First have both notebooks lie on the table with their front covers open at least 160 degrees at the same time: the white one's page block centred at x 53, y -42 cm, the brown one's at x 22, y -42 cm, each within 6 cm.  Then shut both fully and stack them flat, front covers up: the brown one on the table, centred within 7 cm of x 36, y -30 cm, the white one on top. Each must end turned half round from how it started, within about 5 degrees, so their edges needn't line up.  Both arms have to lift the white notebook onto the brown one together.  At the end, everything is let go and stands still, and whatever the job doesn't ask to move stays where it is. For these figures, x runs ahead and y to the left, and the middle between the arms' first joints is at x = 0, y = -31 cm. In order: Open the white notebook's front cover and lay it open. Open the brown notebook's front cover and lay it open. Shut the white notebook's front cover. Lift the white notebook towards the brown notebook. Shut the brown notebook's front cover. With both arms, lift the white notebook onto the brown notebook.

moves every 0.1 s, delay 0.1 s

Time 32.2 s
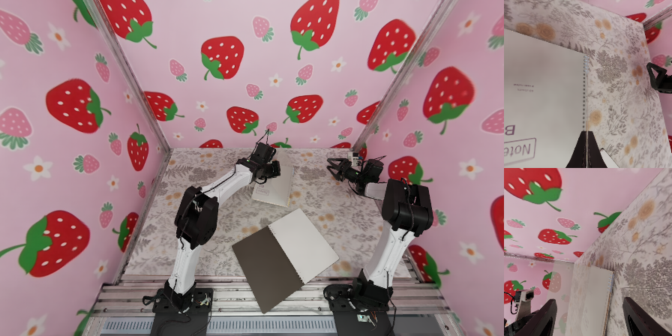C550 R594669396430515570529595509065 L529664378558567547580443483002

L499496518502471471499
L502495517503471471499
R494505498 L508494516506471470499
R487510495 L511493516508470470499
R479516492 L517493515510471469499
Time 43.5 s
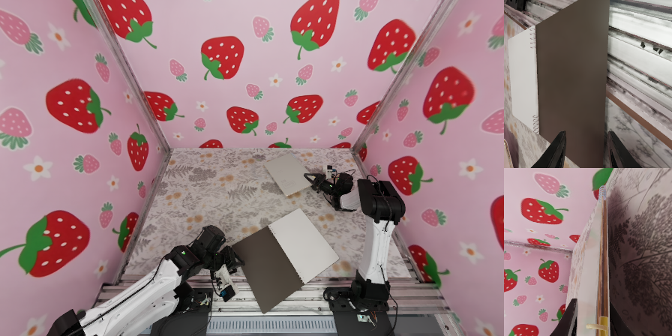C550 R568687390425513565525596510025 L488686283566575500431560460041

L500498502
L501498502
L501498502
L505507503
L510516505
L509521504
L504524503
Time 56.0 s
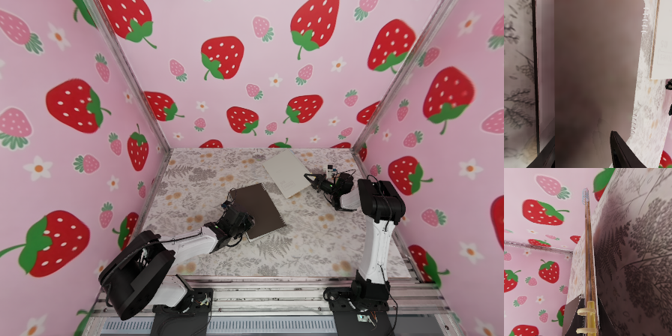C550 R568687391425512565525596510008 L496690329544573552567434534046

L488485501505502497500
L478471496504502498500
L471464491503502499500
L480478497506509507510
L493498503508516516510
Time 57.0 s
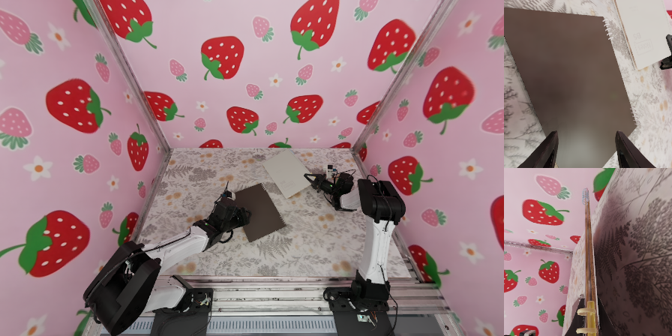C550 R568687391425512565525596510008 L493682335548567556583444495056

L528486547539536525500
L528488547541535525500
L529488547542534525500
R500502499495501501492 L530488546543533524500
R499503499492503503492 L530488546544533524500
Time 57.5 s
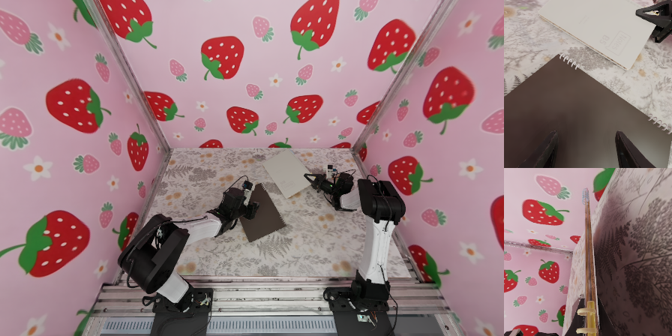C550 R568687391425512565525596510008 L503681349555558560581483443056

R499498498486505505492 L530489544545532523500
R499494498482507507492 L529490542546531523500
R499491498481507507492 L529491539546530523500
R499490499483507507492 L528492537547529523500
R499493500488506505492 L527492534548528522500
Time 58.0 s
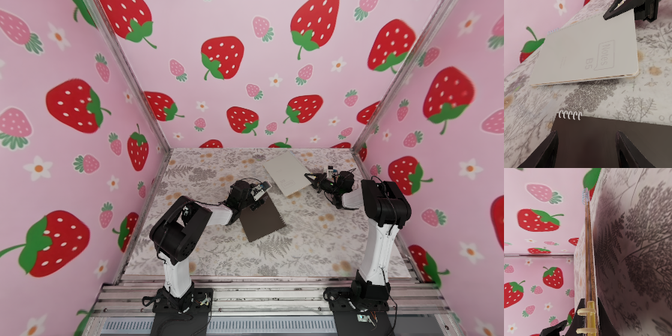C550 R568685389428519567519598493008 L513682363564545562551536422056

R499495501493504503492 L525493531549527522500
R500496502497503502492 L524494528549526522500
R500497503 L523494525550525521500
R500496503 L519494520543521518500
R500496503 L514496515536517514500
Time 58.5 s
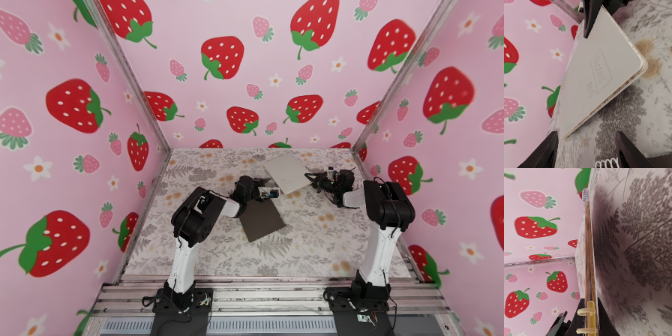C550 R568684389429522567516598485008 L523681374574529560513582444056

R500496503 L508497509524512509500
R500496503 L504499506515507505500
R500496503 L501501505508504503500
R501497503 L500503505505503501500
R501497502 L500504505503502501500
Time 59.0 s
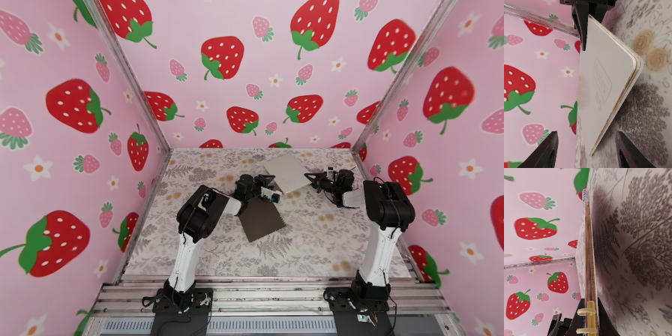C550 R567684389429522567515597483008 L526680375578523558499593464056

R502497502 L500505505502502500500
R502497502 L499505505
R502497502 L499505502
R502497502 L500502501
R502497502 L501499500
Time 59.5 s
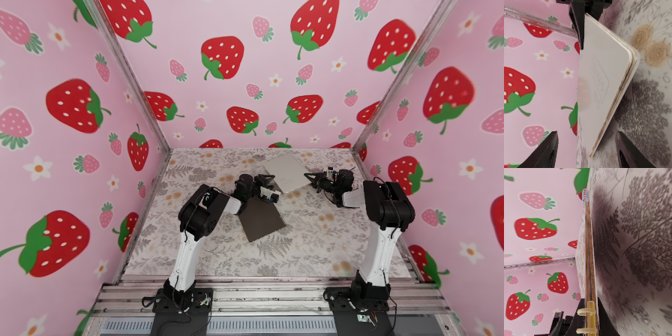C550 R567684389429523567515597483008 L525681377579522557498594466056

R502497502
R501497502
R501497502
R501497502
R501498501
R501498501
R501498501
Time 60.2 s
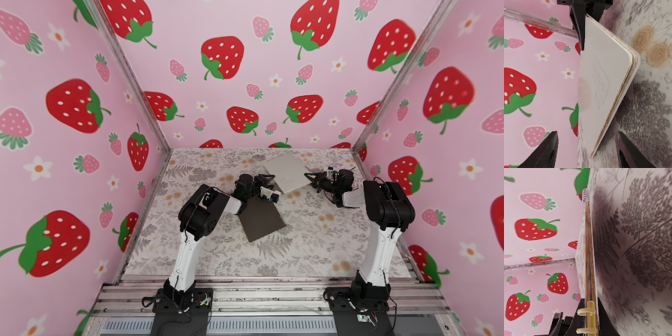C550 R568684389430523568515597484008 L526680377580522556499594466056

hold
hold
R499498500
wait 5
R500502500497501503492 L501501501
R500505499494502505492 L502501502
R500503499490504509492 L503502502
R500500497487505512492 L503503502
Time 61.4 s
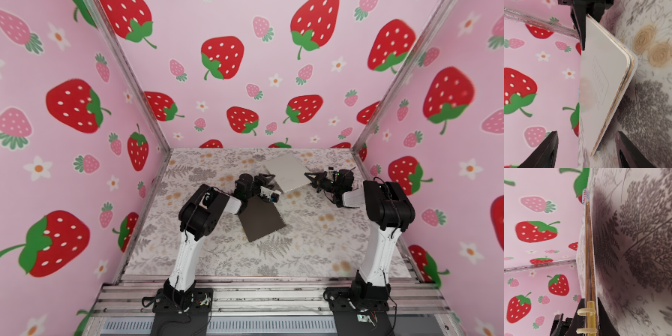C550 R568684390431523569514597481008 L526680377580521557499594467056

R499497496486504512492 L503504502
R498494494487503512492 L503504502
R497494494490502509492 L512505505
R496497494492500507492 L521506508
R495500493494498506492 L528507509499499501494
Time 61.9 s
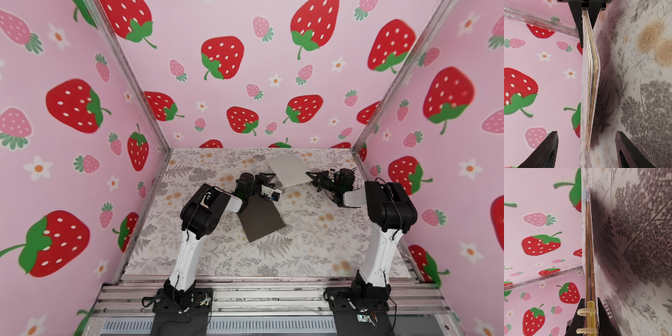C550 R570682391435524572503596471008 L527680380580520557499595468056

R494501493495497505492 L530508507498499501494
R494501493495497505492 L523508504497499502476
R494501493495497504492 L515507505496498502480
R494502493496497504492 L506506504496498502466
R495503493496497503492 L502505502497498501476
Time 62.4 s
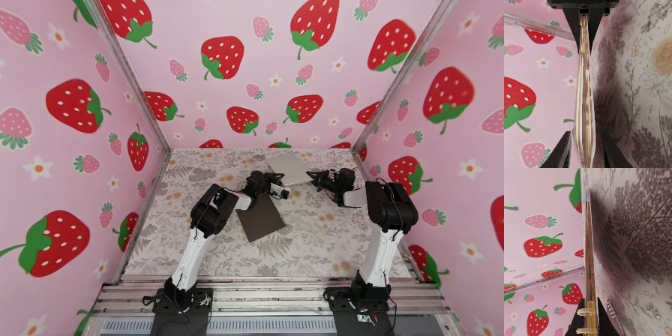C550 R570682391435524572501595469008 L538680382580519557499595469024

R495504494497497502492 L500507500497499501489
R495503494498497502492 L499508499497499502500
R494494494498496502492 L499499498498499502500
R493485493498496502492 L498490497498498502500
R486473488498491502492 L492478486498493502500
R479462482499486502492 L486467475499489502500
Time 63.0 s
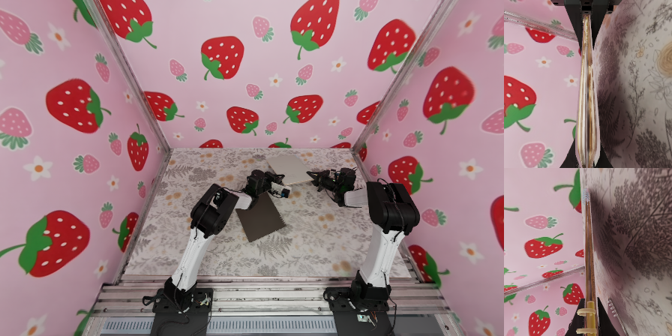C550 R570681390435525572500594467008 L538679382580520557500594467009

R469462477502480502492 L479468463501483502500
R465464475505477502492 L475472458504480503500
R462469474508475502492 L474478457506478503500
R460472474510474503492 L473480456508477504500
R459470474512474504492 L473480457510477505500
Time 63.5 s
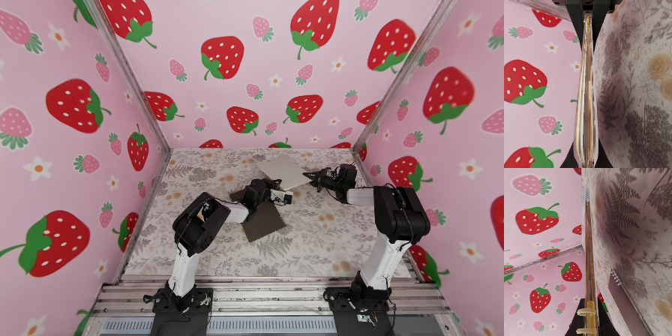C550 R561673381421526556505593465008 L531670367566522572506594466009

R458468473513474505492 L473478456511476506500
R457467473513474506492 L473477457512476507500
R456468472514474507492 L472477457512476508500
R454470473513474508492 L471480458511476509500
R452472473513474508492 L470483459510477510500
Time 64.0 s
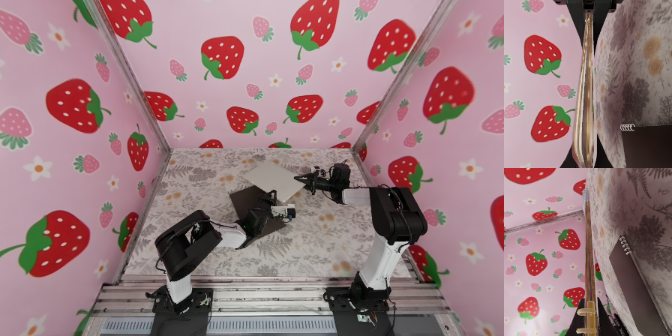C550 R547668371407516534508596474008 L523665350542518589508597476009

R450479473510473506492 L470490460508477508500
R448486473508473504492 L468497461505477506500
R456493477505477503492 L473502469503481505500
R465499481503482502492 L478506477501485505500
R477504488501487500492 L485509487499492503500
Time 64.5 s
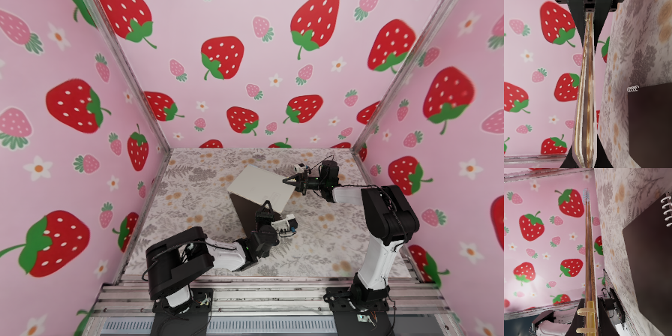C550 R533662362401509510508599485008 L515660335516510598509599488009

R483506493499491498492 L488511494497495501500
R487509495498493496492 L491514498496498499500
R489511496497494495492 L493516498496500498500
R490512496497495495492 L494517498496500498500
R491513496497495495492 L495517499496501498500
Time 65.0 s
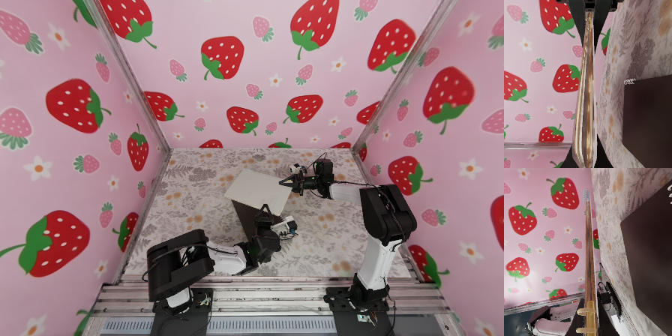C550 R529663361401514504513598485008 L513662333511511599514598487009

R493513496497496495492 L495517499496501498500
R492513496497496495492 L495517499496501498500
R492511496497496497492 L495515500496501500500
R492509497498496498492 L495512500497501501500
R492506497498496500492 L495510500498501503500
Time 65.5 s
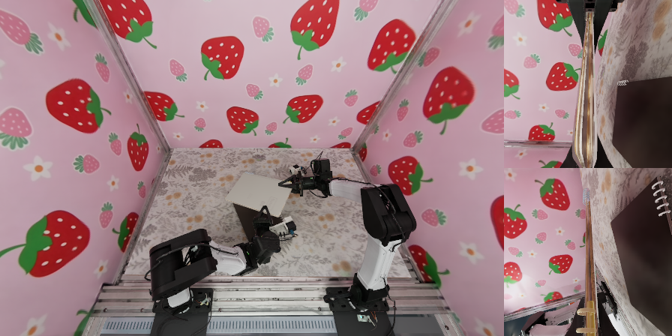C550 R529666360402520504519597482008 L513664332511513599520597485009

R492505497499496500492 L495509500498501503500
R492505498499496501492 L495509500498501504500
R492505498499495501492 L495508500498501504500
R493504498499496501492 L496507500498501504500
R496502497499497501492 L498505500499502504500
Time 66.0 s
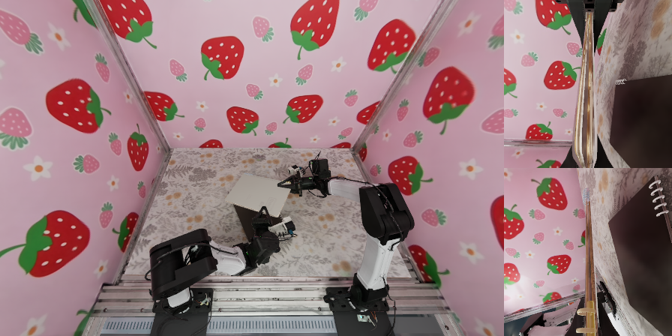C550 R528667361402521502521596482008 L512666333511514598521596484009

R499500496499497502492 L500504500499502504500
R499499496 L500503500499502504500
R499499496 L500502500500501504500
R499498496 L500501499500501503500
R499498496 L500501499500501503500
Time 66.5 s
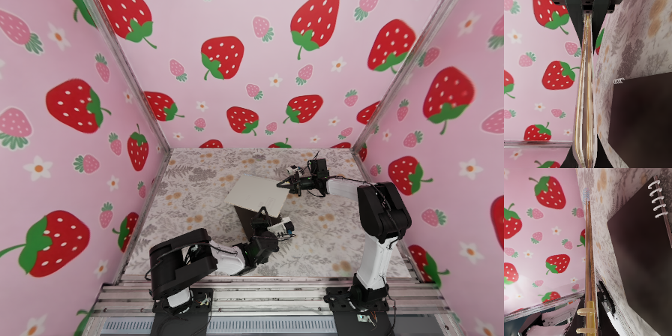C550 R528668361402522502521596482008 L511667333512515598521596483009

R499497496 L500501499500501503500
R499497496
R499497497
R500497497
R496500496499499499492 L496504499500500500500
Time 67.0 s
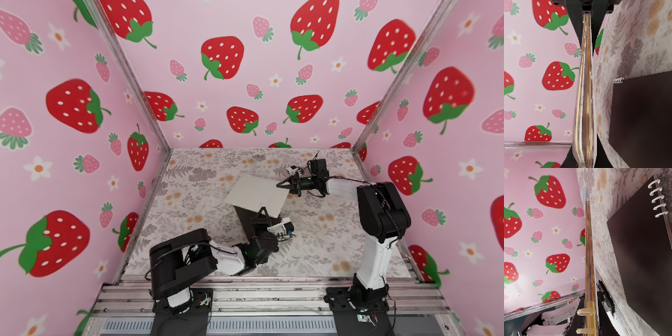C550 R528668361402521501521596482008 L511667333512515598520597483009

R492503496499499497492 L492508499499500498500
R488507496498500495492 L488512499499500495500
R484509497498500492492 L485516500498500493500
R483511499498501491492 L483518501498500492500
R483512499498502490492 L484519501498500491500
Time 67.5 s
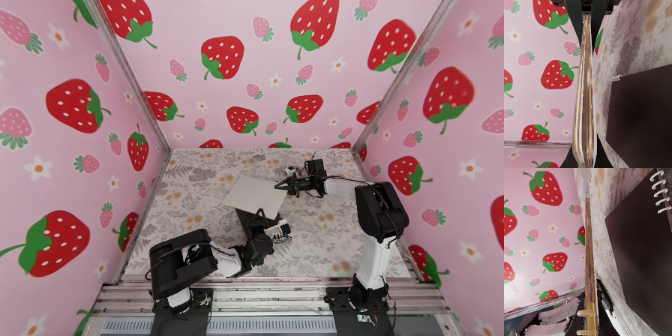C550 R525669359403524499524596482008 L508669331514514598522596483009

R489517499498503492492 L490522502498500493500
R494521500499503494492 L495525502498499495500
R497522500499502495492 L498525502498499497500
R497522499499502496492 L498525502498499497500
R498519499499502496492 L498522501498499498500
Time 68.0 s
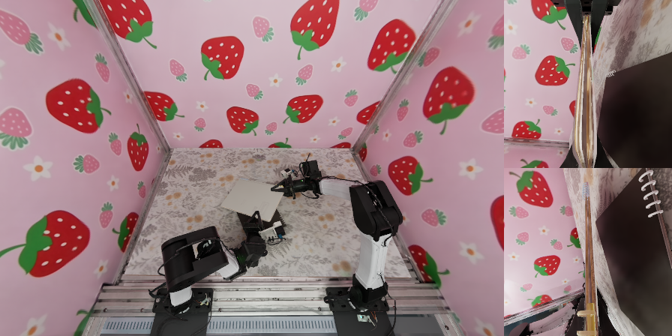C550 R522675359404529499529594482008 L505675332515513598527595483009

R498518499499502497492 L498520501498499498500
R497513499499502497492 L498515501498499498532
R497510498499502497492 L498512501498499498532
R499507501500503497492 L498506501498498496519
R505507511503506496492 L498497501500497491500
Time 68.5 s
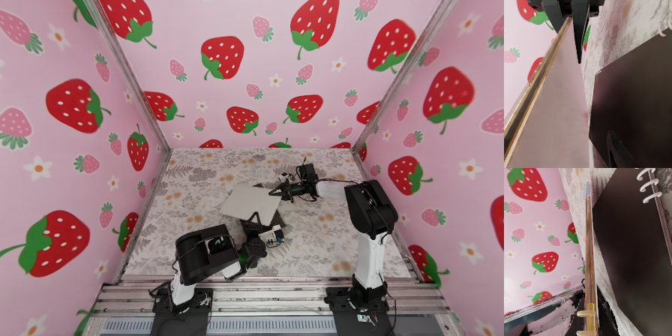C550 R519678356404528494529594479008 L505682332516517597521596480040

R509506514504507496492 L499496501500497491500
R509506514504507496492 L499496501500497491500
R508506514504507496492 L498496499500497491500
R506506513503506496492 L497496498501497491500
R506505512503506495492 L492495487501497492500
